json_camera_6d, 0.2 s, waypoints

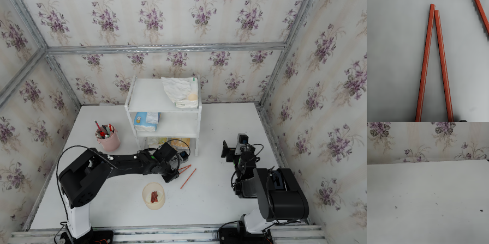R 239 98 895, 1 -63 78, 100 4 2, 93. L -43 242 920, 38 39 84, 53 65 -54, 41. Camera 875, 0 -64 -77
{"right": {"position": [0.239, 0.098, 0.895], "rotation": [0.043, -0.775, -0.630, 0.999, 0.039, 0.020], "gripper": 0.093}, "left": {"position": [-0.043, 0.242, 0.920], "rotation": [0.760, -0.649, -0.040, 0.528, 0.652, -0.545], "gripper": 0.041}}

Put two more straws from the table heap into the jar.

{"right": {"position": [0.239, 0.098, 0.895], "rotation": [0.043, -0.774, -0.631, 0.999, 0.039, 0.020], "gripper": 0.093}, "left": {"position": [-0.045, 0.244, 0.921], "rotation": [0.759, -0.650, -0.034, 0.534, 0.651, -0.540], "gripper": 0.042}}
